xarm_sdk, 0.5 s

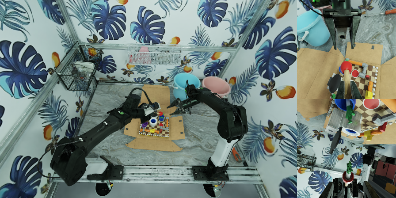R 330 -78 188, -16 87 -47, -90 -33 -30, 46. L 279 32 235, 36 -79 -50, -93 -26 -26, 10. Camera -135 84 854, 64 -2 -76, 0 -100 3
right.set_servo_cartesian([329.8, -78.3, 188.4, -147.4, 56.3, -41.9])
right.set_gripper_position(414)
left.set_servo_cartesian([278.8, 31.7, 235.0, -152.9, -55.5, -97.5])
left.set_gripper_position(89)

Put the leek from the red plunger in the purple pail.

right.set_servo_cartesian([320.0, -63.0, 197.9, -147.9, 62.8, -44.6])
right.set_gripper_position(413)
left.set_servo_cartesian([279.1, 32.0, 234.7, -152.8, -55.6, -97.5])
left.set_gripper_position(0)
